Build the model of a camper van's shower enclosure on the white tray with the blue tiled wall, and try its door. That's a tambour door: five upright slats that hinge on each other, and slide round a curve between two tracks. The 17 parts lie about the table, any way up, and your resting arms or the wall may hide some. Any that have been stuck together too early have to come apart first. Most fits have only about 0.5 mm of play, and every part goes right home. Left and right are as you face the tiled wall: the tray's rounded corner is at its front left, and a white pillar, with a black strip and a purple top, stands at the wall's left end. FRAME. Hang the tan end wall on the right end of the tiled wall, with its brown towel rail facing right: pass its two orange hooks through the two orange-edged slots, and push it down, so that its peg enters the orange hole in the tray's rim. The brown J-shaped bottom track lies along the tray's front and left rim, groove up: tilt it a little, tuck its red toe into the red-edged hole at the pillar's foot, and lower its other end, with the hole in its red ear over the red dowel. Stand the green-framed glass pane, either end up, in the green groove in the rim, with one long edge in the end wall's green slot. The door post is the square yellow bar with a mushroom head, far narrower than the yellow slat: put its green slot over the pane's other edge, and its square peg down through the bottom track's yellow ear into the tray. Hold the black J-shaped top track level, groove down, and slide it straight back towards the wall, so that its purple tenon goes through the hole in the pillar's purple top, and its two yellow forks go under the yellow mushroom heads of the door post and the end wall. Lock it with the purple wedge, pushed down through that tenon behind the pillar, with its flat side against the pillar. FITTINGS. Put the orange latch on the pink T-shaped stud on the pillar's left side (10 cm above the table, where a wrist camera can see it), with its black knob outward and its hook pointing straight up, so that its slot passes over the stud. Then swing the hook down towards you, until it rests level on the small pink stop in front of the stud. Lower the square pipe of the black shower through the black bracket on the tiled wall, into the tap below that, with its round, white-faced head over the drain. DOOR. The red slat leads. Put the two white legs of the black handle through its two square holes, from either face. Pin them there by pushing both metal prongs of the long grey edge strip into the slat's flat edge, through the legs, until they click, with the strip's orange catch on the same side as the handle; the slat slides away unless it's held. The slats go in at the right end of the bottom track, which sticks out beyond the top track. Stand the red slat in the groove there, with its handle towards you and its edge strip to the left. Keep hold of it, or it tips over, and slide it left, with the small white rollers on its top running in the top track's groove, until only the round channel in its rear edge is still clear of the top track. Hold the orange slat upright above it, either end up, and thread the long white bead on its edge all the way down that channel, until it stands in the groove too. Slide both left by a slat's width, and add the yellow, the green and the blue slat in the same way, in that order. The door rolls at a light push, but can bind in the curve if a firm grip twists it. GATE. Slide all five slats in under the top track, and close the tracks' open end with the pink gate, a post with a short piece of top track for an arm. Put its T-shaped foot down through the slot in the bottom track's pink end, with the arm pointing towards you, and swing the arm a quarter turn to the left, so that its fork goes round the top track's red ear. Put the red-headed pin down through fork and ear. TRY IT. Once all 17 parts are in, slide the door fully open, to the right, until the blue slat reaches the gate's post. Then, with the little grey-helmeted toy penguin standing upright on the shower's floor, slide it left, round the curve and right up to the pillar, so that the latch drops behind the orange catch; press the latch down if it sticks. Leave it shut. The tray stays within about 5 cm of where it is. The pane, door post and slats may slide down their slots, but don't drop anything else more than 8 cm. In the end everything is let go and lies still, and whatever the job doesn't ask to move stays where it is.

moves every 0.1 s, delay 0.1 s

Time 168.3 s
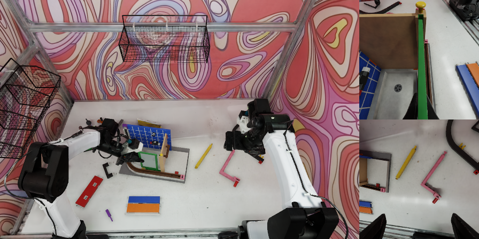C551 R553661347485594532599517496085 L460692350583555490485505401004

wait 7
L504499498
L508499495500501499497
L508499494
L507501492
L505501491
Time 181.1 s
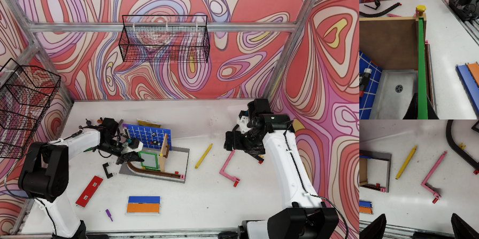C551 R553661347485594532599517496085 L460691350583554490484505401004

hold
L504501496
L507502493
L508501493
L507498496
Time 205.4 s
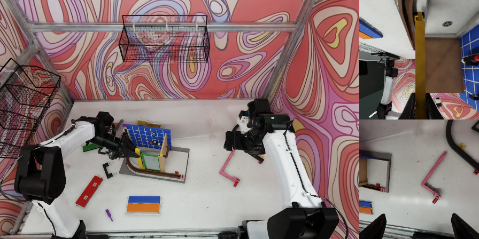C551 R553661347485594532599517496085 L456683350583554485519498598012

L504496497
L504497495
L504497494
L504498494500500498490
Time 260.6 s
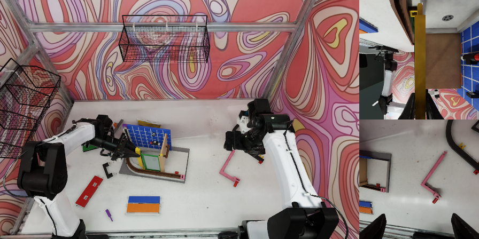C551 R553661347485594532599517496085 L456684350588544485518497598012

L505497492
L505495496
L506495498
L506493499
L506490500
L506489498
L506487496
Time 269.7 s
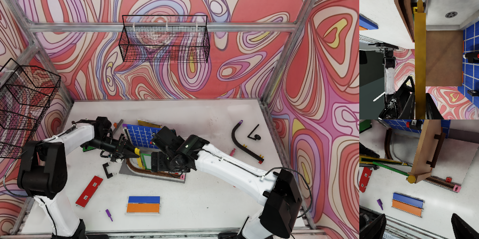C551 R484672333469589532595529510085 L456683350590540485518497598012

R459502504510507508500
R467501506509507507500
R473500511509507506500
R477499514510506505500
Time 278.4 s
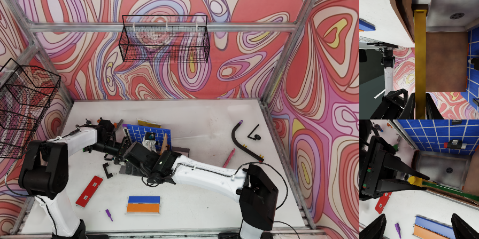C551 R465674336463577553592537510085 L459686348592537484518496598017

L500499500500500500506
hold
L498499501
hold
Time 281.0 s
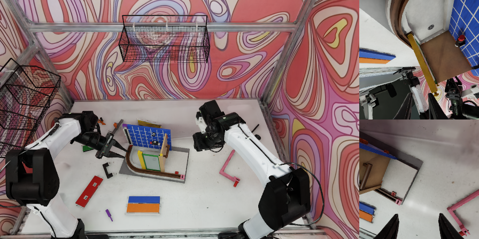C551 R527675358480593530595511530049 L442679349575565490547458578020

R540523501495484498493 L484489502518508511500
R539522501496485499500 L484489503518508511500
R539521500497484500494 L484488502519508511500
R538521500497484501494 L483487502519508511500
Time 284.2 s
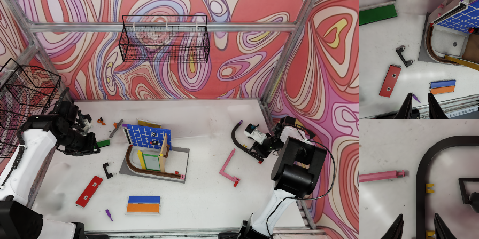C551 R586703371464585538569498572039 L418667346521595521598478501020

L495486508509501504500
L495486508509501504500
L496487508508500503500
L497491507506500502500
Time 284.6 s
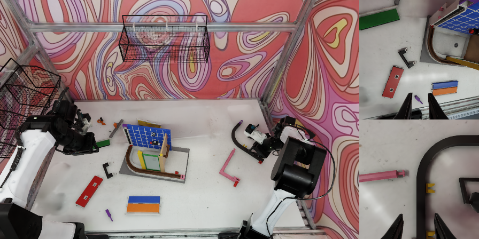C551 R586703371464585538569498572039 L417663347518595527598481499020

L498497505
L499501503
hold
hold
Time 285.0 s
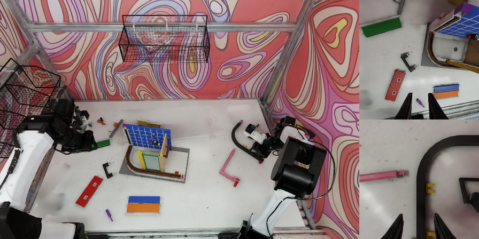C551 R586703371464585538569498572039 L417663348517594529598482498020

hold
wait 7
R498507505
R495516509
R493522511
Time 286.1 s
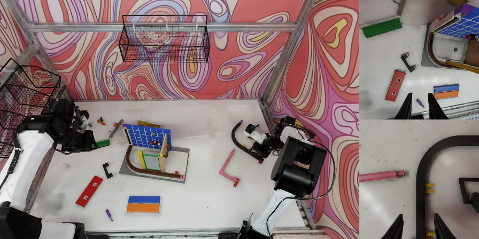C551 R586703371464585539569497572039 L417663348517594529598482498020

R492527511
R490530510
R491529508497499501500
R493523507
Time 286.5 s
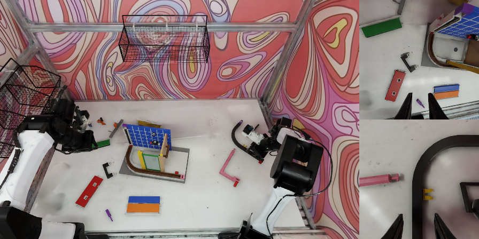C551 R584709374464585539569496572039 L417663348517594529598482498020

R494519506
R495515504
R495513503
R495512501
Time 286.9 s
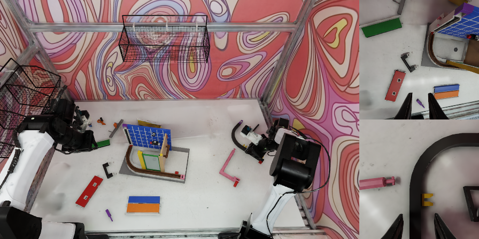C551 R584710375464585540569495572039 L417663348517594529598482498020

R495513500497500501500
R495513500497500501461
R495511500497500501461
R497506499498500500484
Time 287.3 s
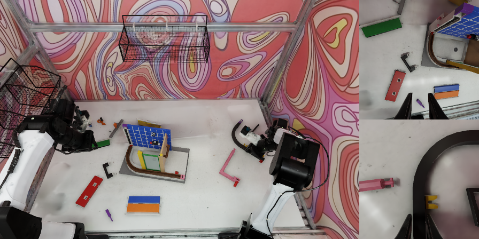C551 R583712375464585539570496572016 L417663348517594529598482498020

R498506499498500500485
R498506499498499500485
R498506498498499500485
R498499498
R498493498
R498482498
R499471499
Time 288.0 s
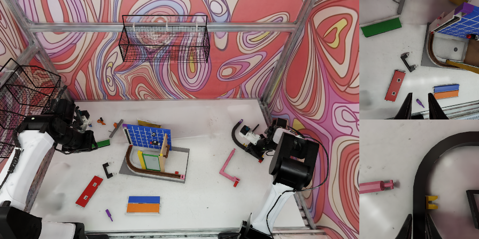C551 R583712376464585538569497572016 L417663348518594529598482498020

R500472499
R501475499
R502479500
R502479502503500500490
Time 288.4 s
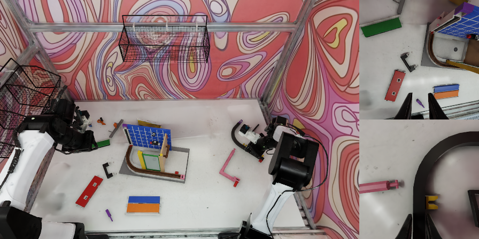C551 R582710375464586535569500572016 L417663348518594529598482498020

R502479502503500499490
R502479502504500499490
R502481503504500499490
R503484504504500499490
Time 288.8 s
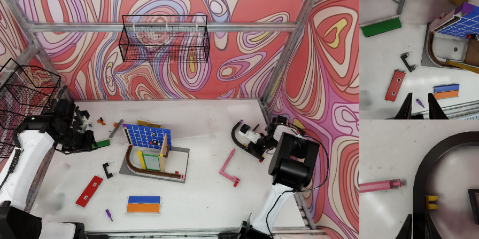C551 R582706375464586536569499572016 L417663348518594529598482498020

R502491504503500500490
R502497502
hold
hold
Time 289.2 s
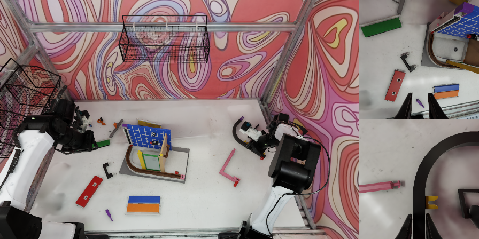C551 R582705375464586537569498572016 L417663348518594529598482498020

hold
hold
hold
hold
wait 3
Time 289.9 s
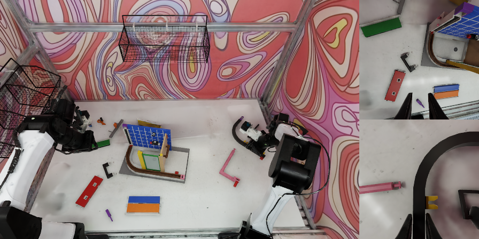C551 R581704375463585537568498573016 L417663348518594529598482498020

hold
R486498500500498500490
R472494500500495500490
R460490498499494499490
R451486496498493499490
R454485494497495498490
R460485490495499498490
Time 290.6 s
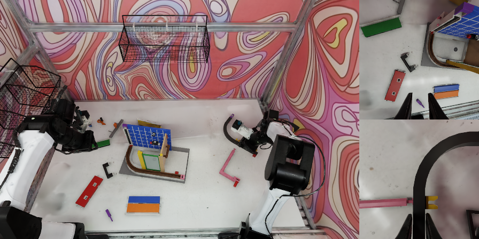C551 R567699377460584535560496580016 L417663348518594529598482498020

R464486486493501497490
R466486485492503497490
R461480484493503497490
R456474483494504497490
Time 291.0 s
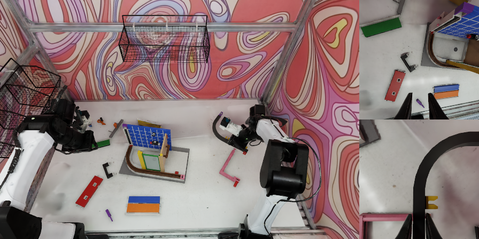C551 R555694374459586531559499581016 L417663348518594529598482498020

R453467484496504497490
R453462485498505498490
R455460487500506498490
R457460486500506499490
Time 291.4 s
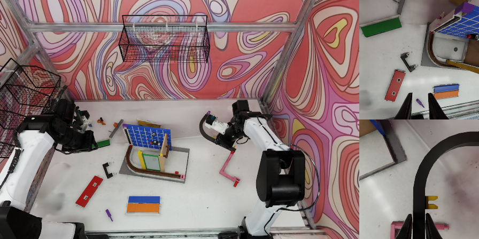C551 R538683369459586529557500582016 L417663348518594529598482498020

R457461485501506499490
R457461485502506500490
R457462484504506501490
R456462484505505502490
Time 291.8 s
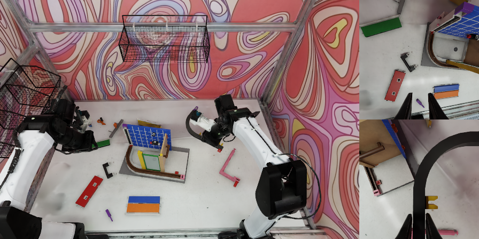C551 R521671363457585531556499583016 L417663348518594529598482498020

R460467485505505502490
R464472488504504501490
R469478490504504501490
R469487489503501499490
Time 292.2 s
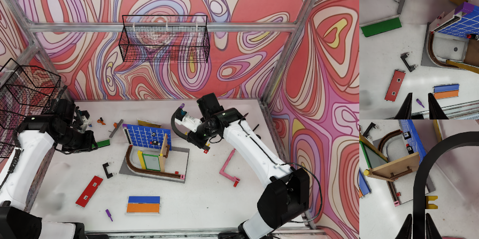C551 R507662357453582532554498584016 L417663348518594529598482498020

R467493487503499498490
R466495487503497497490
R465498487503495497490
R465502488503493496490
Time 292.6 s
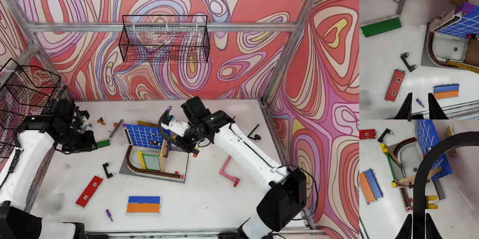C551 R496659350451582529547497588016 L417663348518594529598482498020

R465507489503493496490
R464508487504492496490
R463507486505491497490
R463504488506491498490
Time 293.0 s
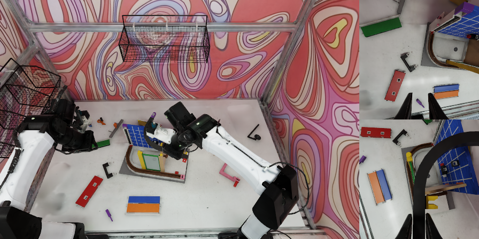C551 R484662341450584522533496594016 L417663348518594529598482498020

R461505489505491499490
R461507491505491499490
R462508492505492499490
R470506497505494500490
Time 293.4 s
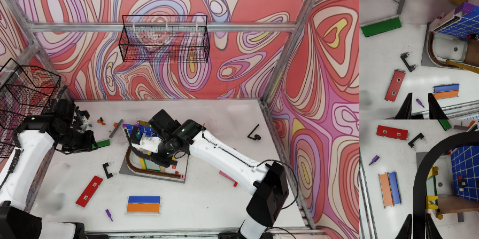C551 R473664334449585515522496597016 L417663348518594529598482498020

R475508503504497500490
R479510508503500500490
R479511509502500500490
R480512508
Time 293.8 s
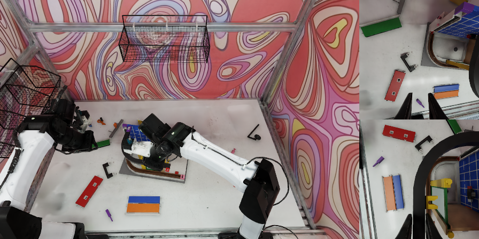C551 R470667334450585513519496598016 L417663348518594529598482498020

R482509507501501500490
R483507506
R483506506501501501490
R484507505
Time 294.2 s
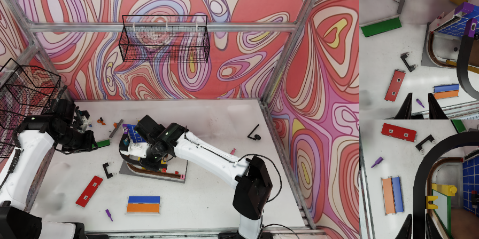C551 R467669334451586512518497598016 L417663348518594529598482498020

R483508505500501501490
R485507504
R487504504
R489502504
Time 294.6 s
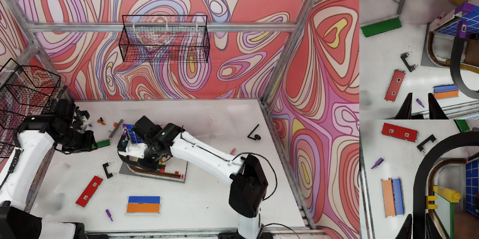C551 R465671334451587510518499598016 L417663348518594529598482498020

R490501505502501502490
R490502505502501501490
R490502505502501501490
R492502504
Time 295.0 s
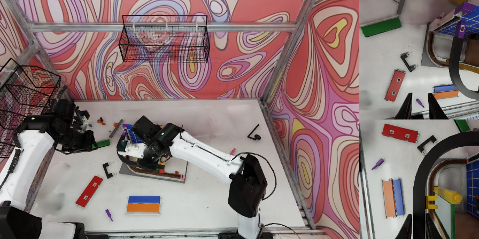C551 R464671335450586510518499598016 L417663348518594529598482498020

R495501503
R498500503
R500500503
R501501503
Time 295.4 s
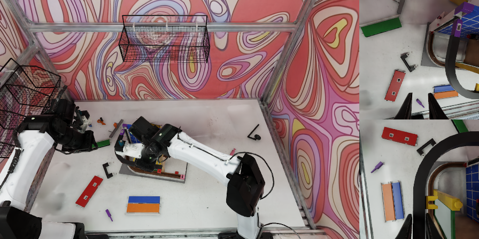C551 R463671335450586512519498598016 L417663348518594529598482498020

hold
hold
hold
hold
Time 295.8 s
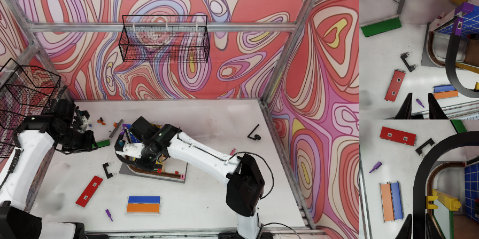C551 R463671335450586512519497598016 L417663348518594529598482498020

R502499502
R503499505
R503499506500501500490
R503500503
R504501502
R504501502
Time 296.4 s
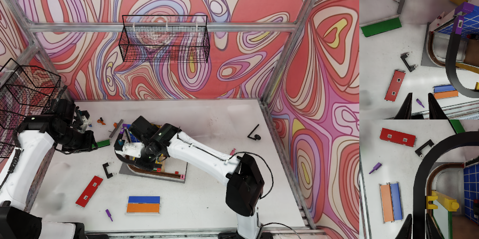C551 R462671336450586513519497598016 L417663348518594529598482498020

R504501502
R504501502
R504501502
R503501501
R502501499
R501501498
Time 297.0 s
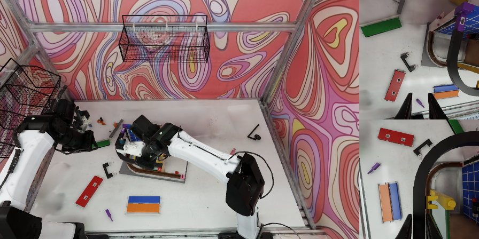C551 R463671337450586513520497598016 L417663348518594529598482498020

R501501498
R501501498
R501501498
R501501498
R501501498
R501501498
R501501498
hold
R501502500
R500502500
R500502503
R501501505
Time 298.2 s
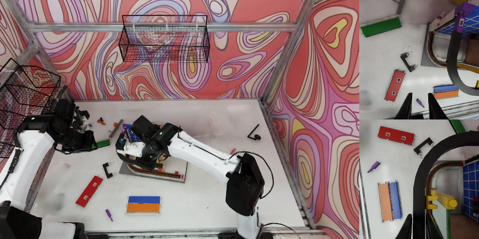C551 R463671337450586513520497598016 L417663348518594529598482498020

R501501507
R501501509
R500501509
R500501511
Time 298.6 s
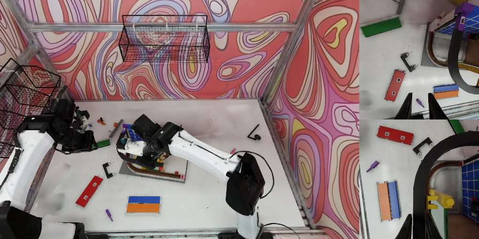C551 R464672338450586512519497598016 L417663348518594529598482498020

R499500509
R499500507
R499500505
R499500505
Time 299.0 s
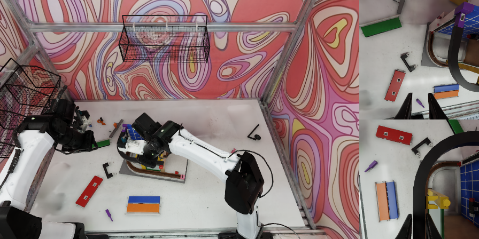C551 R464671339450586512519497598016 L417663348518594529598482498020

R499500505
R499500504
hold
hold
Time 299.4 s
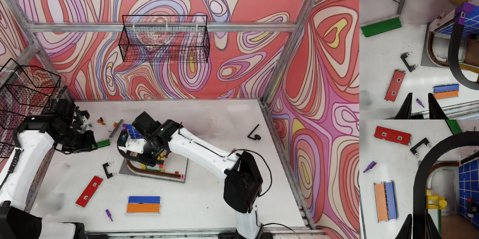C551 R464671340450586512519497598016 L417663348518594529598482498020

hold
R500501501
R500500502
R500500503
R501501504
R501502502501499501490
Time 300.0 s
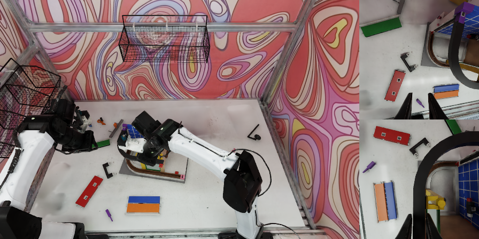C551 R464671341450586513520497598016 L417663348518594529598482498020

R501502501
R500503500
R500503500501500502490
R500503500
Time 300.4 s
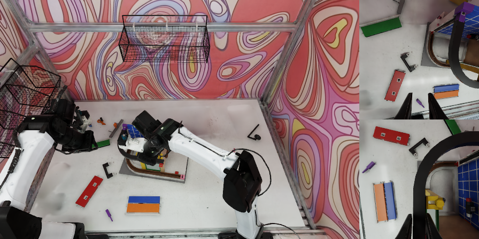C551 R464672341450586513520497598016 L417663348518594529598482498020

R500503500
R501503500
R501503500
R501503500
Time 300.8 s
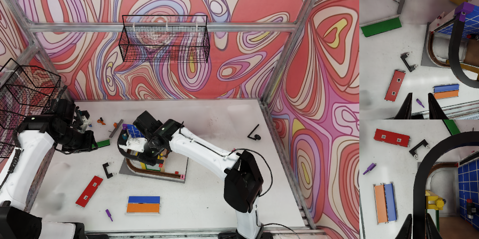C551 R464672341448584513520498598016 L417663348518594529598482498020

R501503500
R501503500
R501503500
R501503500
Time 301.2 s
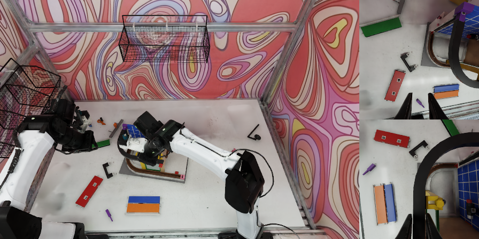C551 R464672341447584513520497598016 L417663348518594529598482498019

R501503500
R501502500
R501502500
R501502500
R502502502
R503502504
R503502505500499499490
R503501507
R504501509
R503501511
R503501513
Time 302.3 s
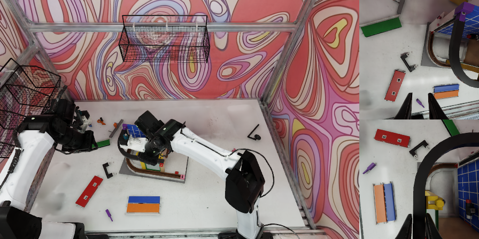C551 R464672342447584512518498598016 L417663348518594529598482498020

R503501514
R502501513
R501501511
R500501510
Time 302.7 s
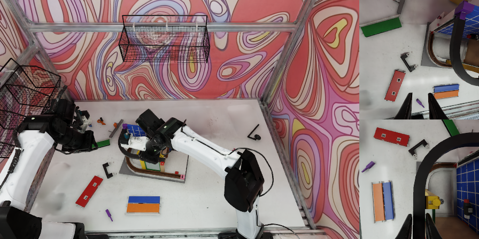C551 R465672343447584511517498598016 L417663348518594529598482498020

R500500510
R500501510
R500501508
R500501508
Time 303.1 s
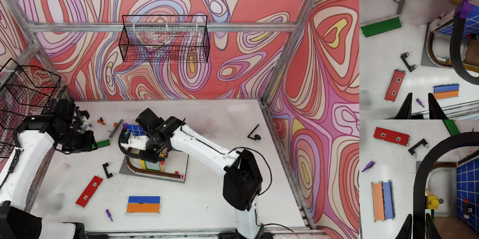C551 R465672343448585511517498598016 L417663348518594529598482498019

R500501508
R500501507
R500500507
R500501507
R500501507
R500500507
R500500507
R500501507
R500500507501503500490
R500500506501504500490
R499500504501505500490
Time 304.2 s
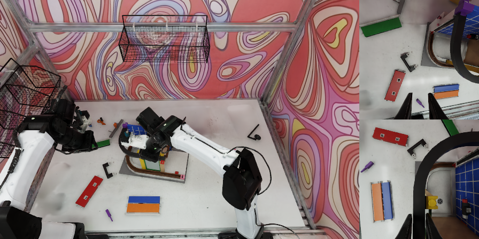C551 R465672344448585511518498598016 L417663348518594529598482498019

R499501502501506500490
R500500503501505500490
R501500505501504500490
R500500504501505500490
